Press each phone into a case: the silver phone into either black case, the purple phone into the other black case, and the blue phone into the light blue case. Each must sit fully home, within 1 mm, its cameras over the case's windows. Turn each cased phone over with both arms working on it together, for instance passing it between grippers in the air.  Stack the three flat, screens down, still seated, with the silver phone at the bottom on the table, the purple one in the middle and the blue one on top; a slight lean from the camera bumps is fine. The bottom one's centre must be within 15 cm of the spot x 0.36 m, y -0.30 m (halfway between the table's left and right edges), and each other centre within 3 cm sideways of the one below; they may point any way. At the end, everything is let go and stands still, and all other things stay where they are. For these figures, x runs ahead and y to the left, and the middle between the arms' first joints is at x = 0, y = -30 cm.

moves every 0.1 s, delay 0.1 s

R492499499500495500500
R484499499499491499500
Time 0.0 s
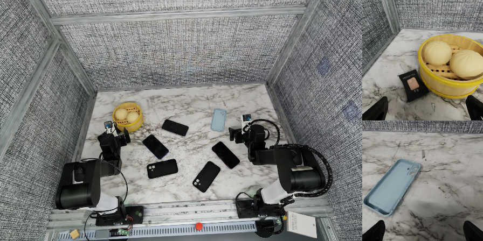C557 R571715378486549586599503515094 L411706371475536590597504525095

R471497498499484498500
R461495498499478498500
R454490500499473498500
R452485503500472499500
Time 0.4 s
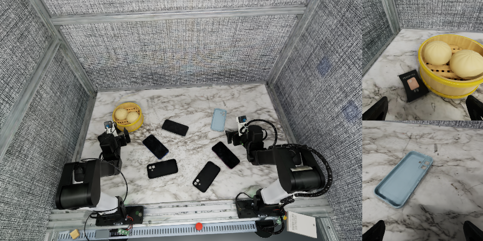C557 R563717376474553581595502530094 L411706371475536590597504525095

R453484503501472499500
R457486500501475499500
R463490498500478500500
R474492499500484500500
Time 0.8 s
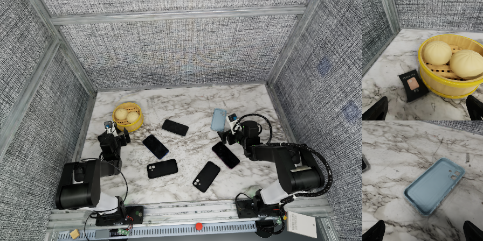C557 R552714376458554573586500550094 L411706371475536590597504525095

R477493500500486501500
R479494500500488501500
R479494500500488501500
R480493501500489501500
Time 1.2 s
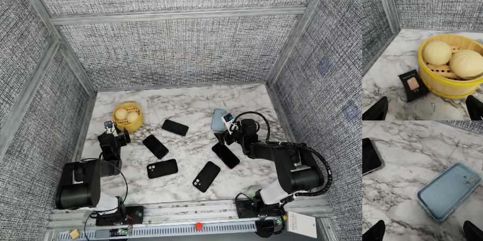C557 R547714375451555568581500558094 L411706371475536590597504525095

R481493502500489501500
R482493502500490501500
R482494501500490501500
R484495500500491501500
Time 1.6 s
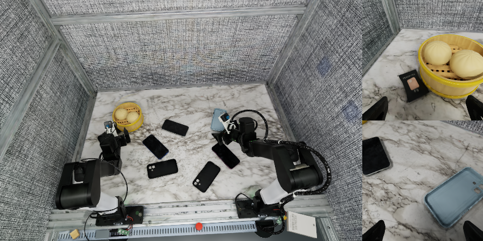C557 R544713375447556564577499564094 L411706371475536590597504525095

R487495501500492501500
R490494501500494502500
R491494502501495502500
R491494502501496502500
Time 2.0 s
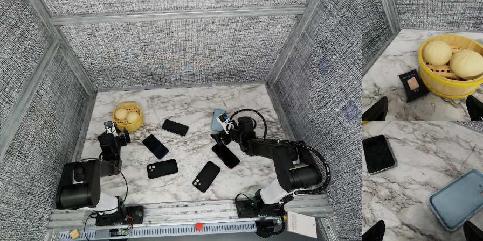C557 R543714375446556562575499566094 L411706371475536590597504525095

R492493502501496502500
R493494502501497502500
R495496502
R497499500
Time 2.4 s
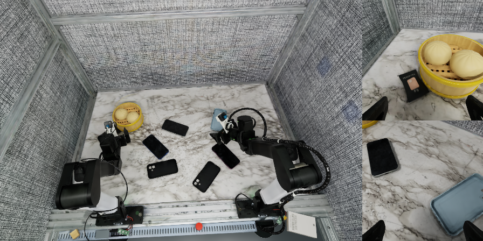C557 R541712375443555561573500568094 L411706371475536590597504525095

hold
hold
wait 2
R490499503498498497500
R480500506495495493500
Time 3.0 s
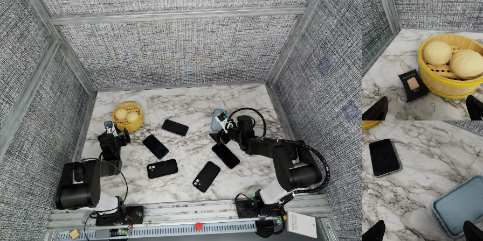C557 R540712375442555560572501569094 L411706371475536590597504525095

R468501509492493489500
R466507509489493485500
R476513503489495485500
R479518501487496483500
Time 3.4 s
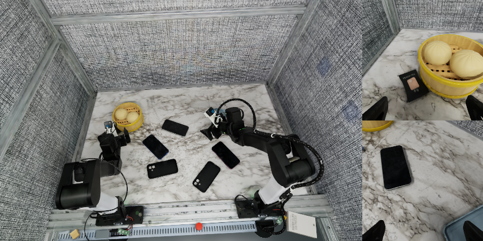C557 R525708380440562551563498578094 L411706371475536590597504525095

R479519500486496482500
R481516502487496483500
R478515501488495483500
R479516500487494481500
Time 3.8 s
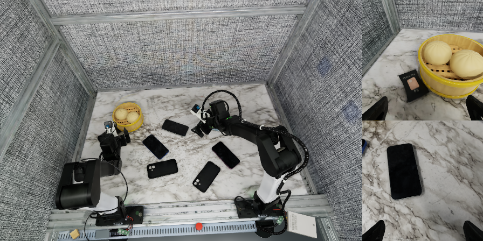C557 R514709382445573540556497583094 L411706371475536590597504525095

R483516499488495482500
R481516498487494482500
R485517496487495482500
R485515498487495482500
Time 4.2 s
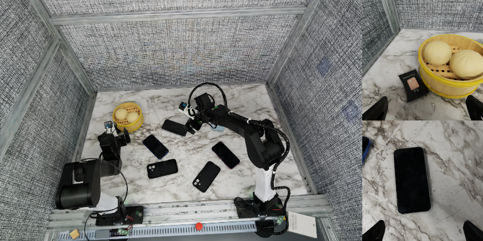C557 R502710385451582530549497587094 L411706371475536590597504525095

R495516493490497485500
R500516491490498486500
R504515491491498486500
R500512497492498488500
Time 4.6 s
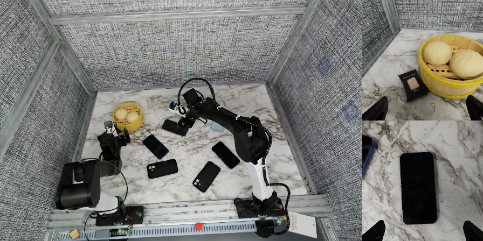C557 R496711386458588522544499590094 L411706371475536590597504525095

R500511496493498489500
R502512493493498489500
R504512493493498489500
R504512494494499490500
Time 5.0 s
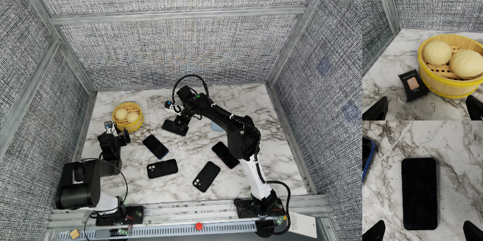C557 R492711387462591518541499591094 L411706371475536590597504525095

R504512494494499490500
R505512494494499490500
R507511494495499492500
R510511493496500492500
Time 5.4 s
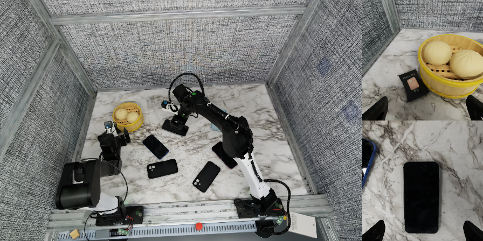C557 R489711387464592515539500592094 L411706371475536590597504525095

R512511492496500493500
R511510494497500494500
R510509495497500495500
R509509496498501495500
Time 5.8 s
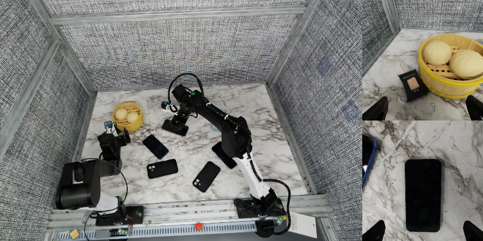C557 R490712386466593514539501592094 L411706371475536590597504525095

R508508497498501495500
R507507498498501496500
R505506498498500497500
R502503499
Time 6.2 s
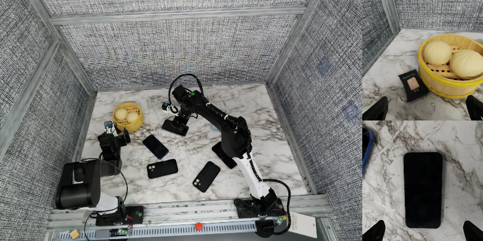C557 R493714385470595512539501592094 L411706371475536590597504525095

hold
R499496502
R499496502
R499497502
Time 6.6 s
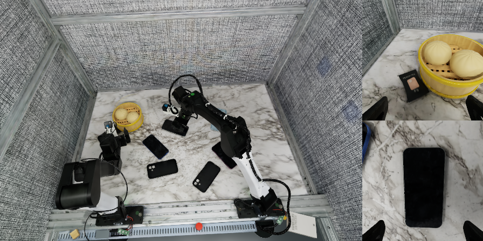C557 R493714385471595511539501592094 L411706371475536590597504525095

R499497501
R499498501
hold
hold
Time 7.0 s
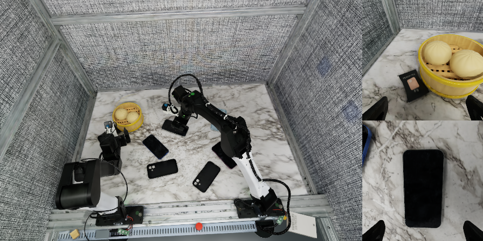C557 R492714385471595512539500592094 L411706371475536590597504525095

R492507503
R484514506
R485514506
R489523500
R495524496
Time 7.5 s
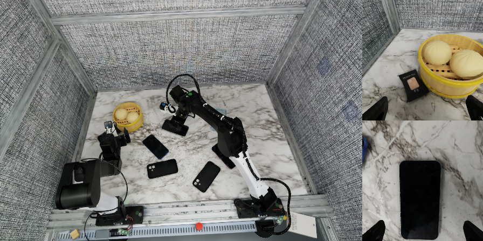C557 R488717388470594513538500593094 L411706371475536590597504525095

R497522499
R497523500
R497524500
R497523499
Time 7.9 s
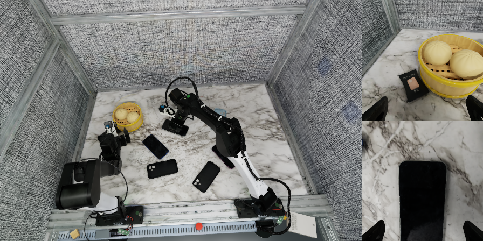C557 R488721388470594513538500593094 L411706371475536590597504525095

R497522498
R498519498
R498518498
R499519498
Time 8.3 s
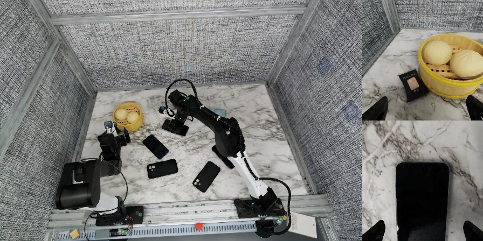C557 R487723388469594513538500593094 L411706371475536590597504525095

R500520497
R500518497
R500516497
R499513497
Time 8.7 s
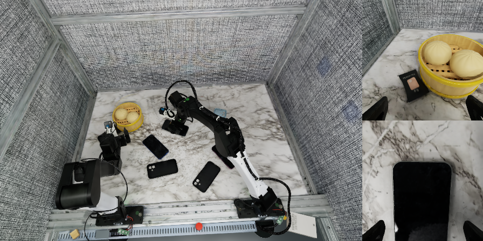C557 R487725388470594513538500593094 L411706371475536590597504525095

R500511497
R500511497
R500512496
R500510497
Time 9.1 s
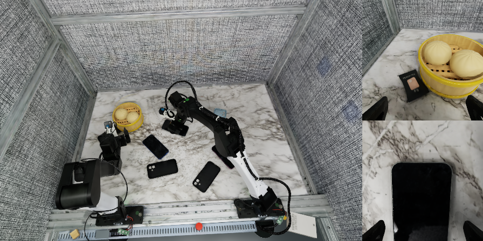C557 R487726388470594513538500592094 L411706371475536590597504525095

R500507498
R500503499
hold
hold
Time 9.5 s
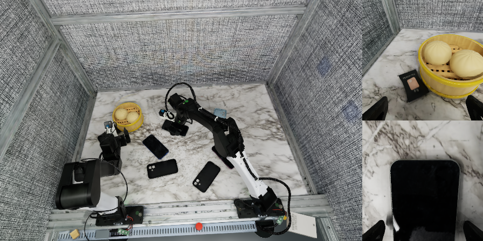C557 R487729387471595512539501592094 L411706371475536590597504525095

hold
hold
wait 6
R500498500501500501466
R500498500501500501466
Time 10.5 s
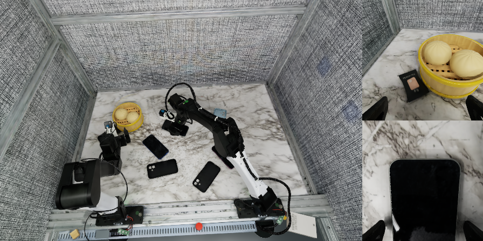C557 R487729387471595512539500592079 L411706371475536590597504525095

R500497501501500501482
R501498499500500500490
R500498499499500500490
R500498499499500500490
R500498499
R500498499
R500484497
R500470495500499500490
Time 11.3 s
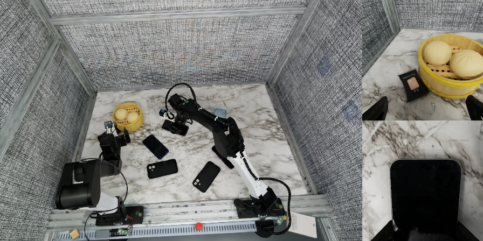C557 R487729388471595512539500592071 L411706371475536590597504525095

R497466482500494501490
R491463472502489502490
R486460463504485504490
R485462472505487505490
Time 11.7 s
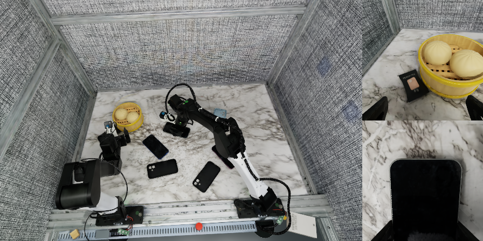C557 R489726379475597506534503594071 L411706371475536590597504525095

R483467473505487507490
R484474473505487507490
R486480465504485506490
R486479476505488506490
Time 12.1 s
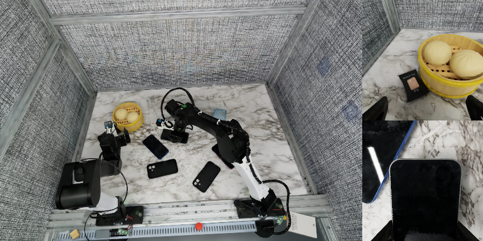C557 R488723367475597502522504597071 L411706371475536590597504525095

R481477475506486508490
R479477473506485509490
R481479465505484508490
R482479475504487508490
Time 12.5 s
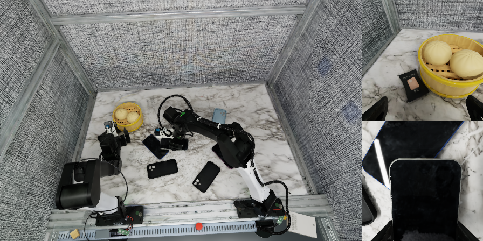C557 R486723356475597499509503599071 L411706371475536590597504525095

R481480473504487509490
R482481472504487509490
R484483467504486508490
R483482473504487508490
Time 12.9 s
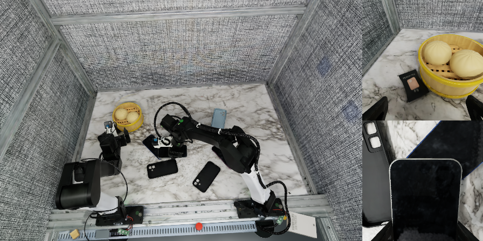C557 R484722345474596496498504600071 L411706371475536590597504525095

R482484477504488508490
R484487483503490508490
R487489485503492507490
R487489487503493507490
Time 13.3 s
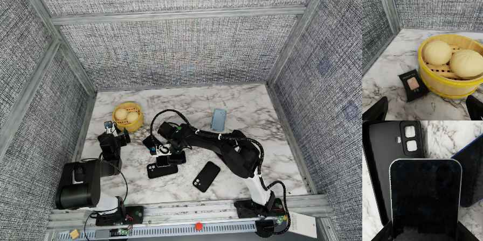C557 R483723337474596494488503599071 L411706371475536590597504525095

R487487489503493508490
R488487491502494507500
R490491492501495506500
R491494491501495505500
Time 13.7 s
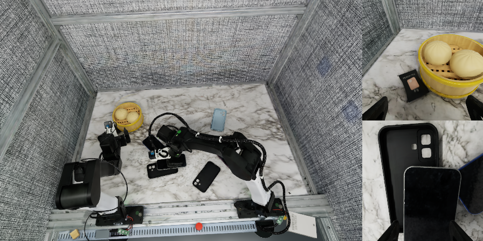C557 R481722334471595494484501599061 L411706371475536590597504525095

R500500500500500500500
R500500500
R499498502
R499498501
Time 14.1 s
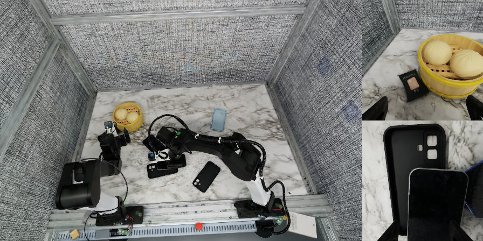C557 R481722333471596493483502598061 L411706371475536590597504525095

R502498507500503502534
R505497511500505503534
R505497512500506504519
R504498512500505504500
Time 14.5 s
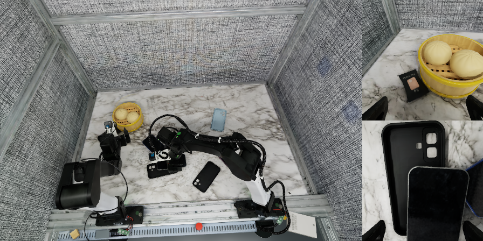C557 R482724333472596493485503599094 L411706371475536590597504525095

R500497511501504505500
R496496508501503506500
R495498505501502505500
R495499505501501505500
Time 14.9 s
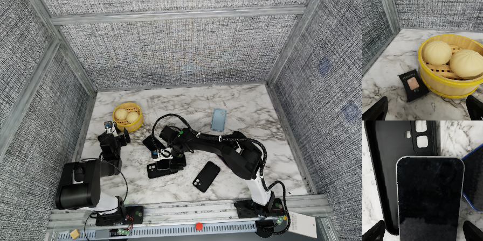C557 R484726335471596494488503599094 L411706371475536590597504525095

R495500505501501505500
R496500504500501504500
R496498504500501504500
R496497504500501504500
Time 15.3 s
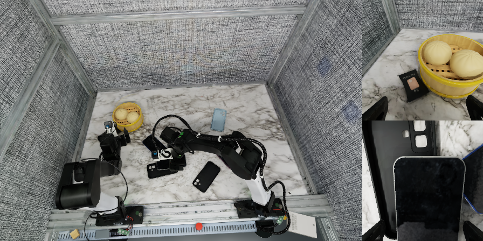C557 R483726335470595495488502599094 L411706371475536590597504525095

R496497504500501503500
R497497503500501503500
R497497503500501503500
R498497503
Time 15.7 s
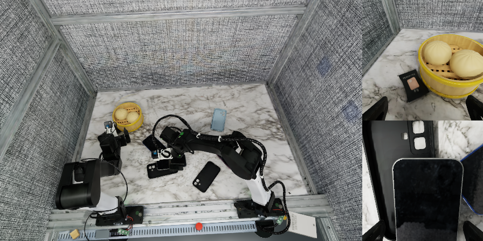C557 R483726336469595495489502599094 L411706371475536590597504525095

R498497502
R499498501
R499498500
R499498499
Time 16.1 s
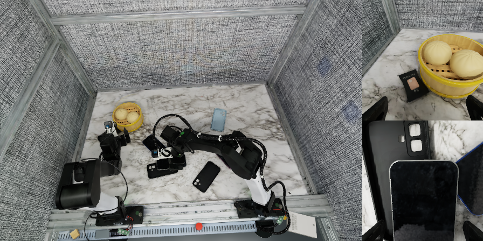C557 R482726336468594495489502599094 L411706371475536590597504525095

R500498500
R500498500
R500498500
R500498500
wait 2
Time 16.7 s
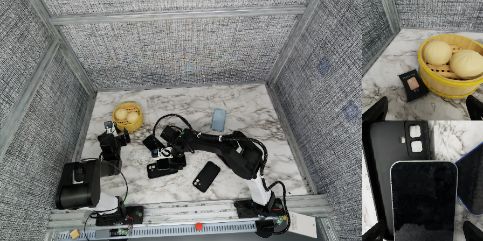C557 R482726336467594495489502599094 L411706371475536590597504525095

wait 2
R500502500
R500503500
R500503500
R500503500
R500503500
R500503500
R500503500
R500502500
R500502500
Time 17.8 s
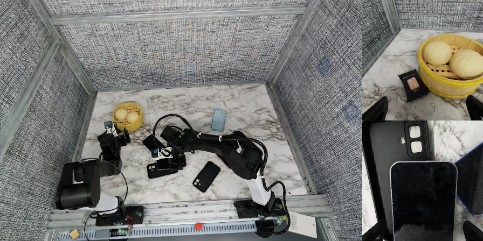C557 R482726336467594495489501599094 L411706371475536590597504525095

R501502499
R501502499
R500502499
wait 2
R500501500500500500466
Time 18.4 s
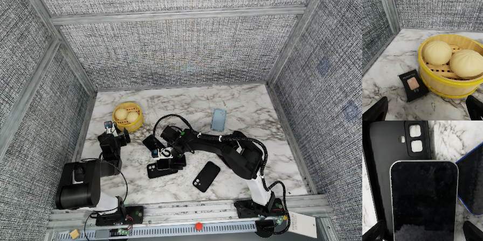C557 R482726336467594495489502599094 L411706371475536590597504525095

R500501500500500500466
R500501500500500500482
R500501500500500500490
R500501500500500500490
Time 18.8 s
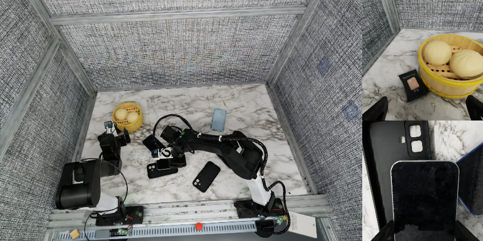C557 R482726336467594495489502599071 L411706371475536590597504525095

R500501500500500500490
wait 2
R500491500500498500490
R500481499
R496480494501495500490
R494480490501494500490
R491480490502493501490
R489480490502493502490
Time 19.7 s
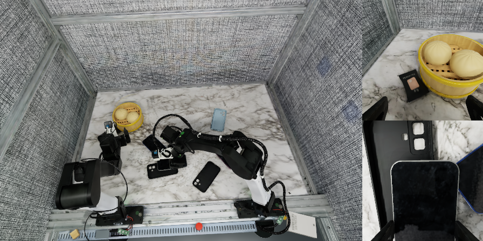C557 R483726334469595493487503599071 L411706371475536590597504525095

R488480491503494503490
R488480493503494503490
R488479494503495503490
R488479494503494503490
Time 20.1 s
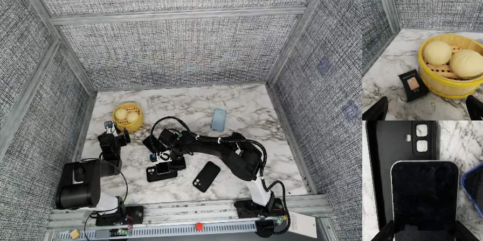C557 R482725331470595492483503598071 L411706371475536590597504525095

R489479496503495503490
R491480500503496504490
R492481502503498504490
R493481502503498504490
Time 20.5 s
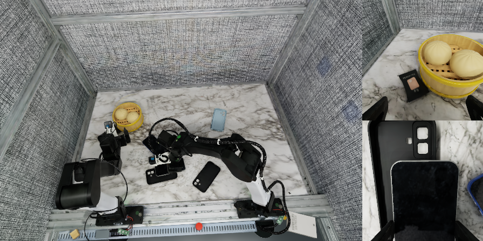C557 R481725330471595491480503598071 L411706371475536590597504525095

R493481502503498504490
R493481502503498504490
R493482502503498503490
R494484502502499503490
R496491502
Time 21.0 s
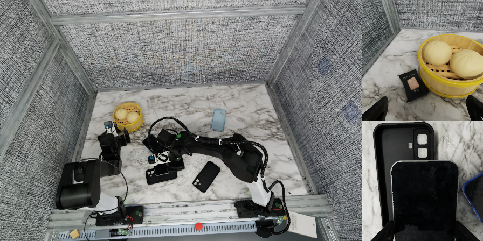C557 R479721330468594493479500598071 L411706371475536590597504525095

hold
R502503499
R501503500
R501503500
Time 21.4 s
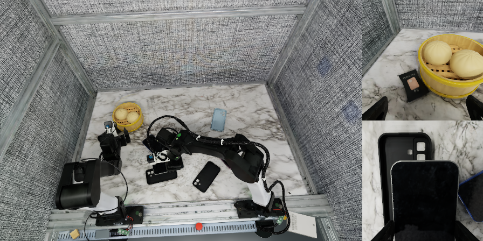C557 R479720330467594493479500598071 L411706371475536590597504525095

R500503500
R500503500
R500502500
R500503500
R500503500
R500502500
R499501496
R498499492
R498498489500499500490
R498498488
R500497489
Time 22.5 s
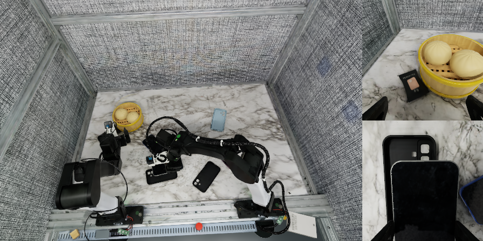C557 R478720328467594492477500597071 L411706371475536590597504525095

R501496490
R502495490
R503495492
R503495495
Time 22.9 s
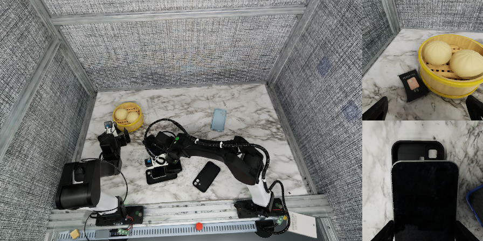C557 R477719325467594491476501597071 L411706371475536590597504525095

R504497497
R504498498
R505498499
R505498498
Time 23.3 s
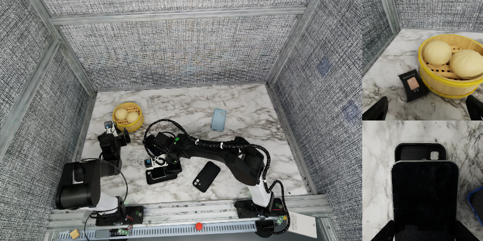C557 R477719325467594491477501597071 L411706371475536590597504525095

R503498499
R501498500
hold
hold
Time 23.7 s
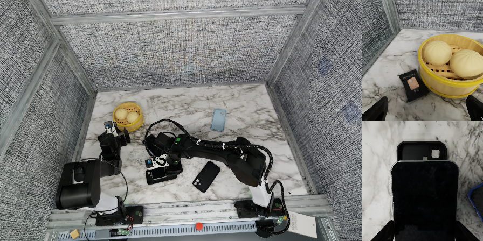C557 R478718324467594492478500597071 L411706371475536590597504525095

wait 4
R494504498
R489507496
R485509495
R483511496
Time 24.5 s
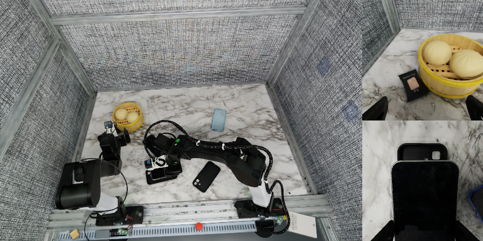C557 R476718323467594493477499597071 L411706371475536590597504525095

R484513499
R484515501
R485515502
R487514502
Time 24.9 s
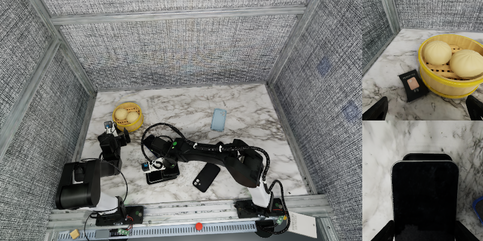C557 R473719321467594493477499597071 L411706371475536590597504525095

R489514503
R491516503
R492517504
R493516503
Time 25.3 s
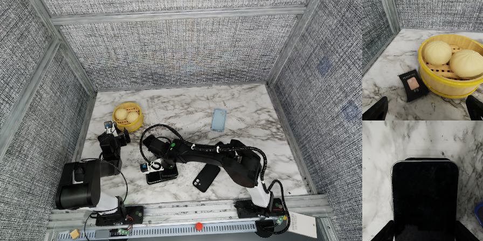C557 R472720321466594493477499597071 L411706371475536590597504525095

R494515503
R495514502
R495514502
R496513502
R496513502
